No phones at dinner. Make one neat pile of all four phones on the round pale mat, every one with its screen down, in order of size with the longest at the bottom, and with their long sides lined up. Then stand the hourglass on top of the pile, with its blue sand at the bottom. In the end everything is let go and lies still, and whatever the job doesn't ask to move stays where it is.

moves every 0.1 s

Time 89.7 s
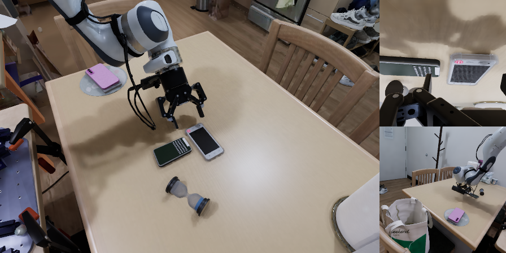C551 R501628349535571439585503552087e413495342

R513519501501501497500
R513519502501500497500
R514519502
R513516502
R513514502
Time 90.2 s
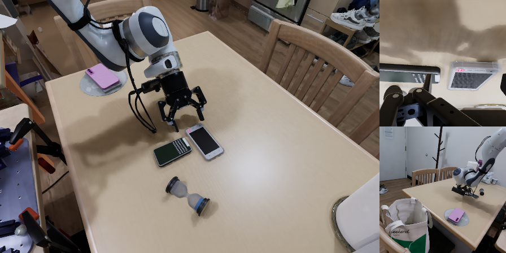C551 R502632348535571439585503552087e414497343

R513511503
R513510503
R512510503
R512510503
R510510502
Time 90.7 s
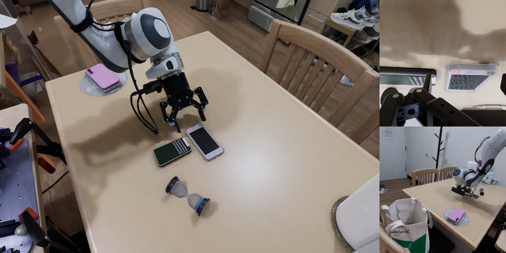C551 R503633349536571439585501552087e414498344

R507508502
R504505502
R502501502
R500498501
R499497500
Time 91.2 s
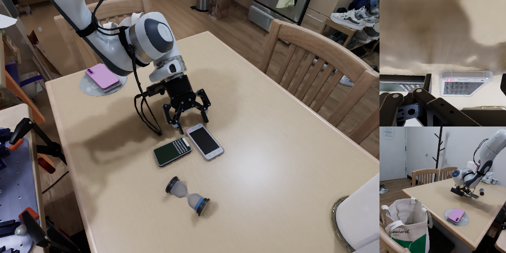C551 R505635349537571439586500552087e416500345

R498497499
R498497499
R498497499
R498497499
R498497499
R497498499
R497498499
R497498499
R497498499
R497498499
R497498499
R497499499
R498499499
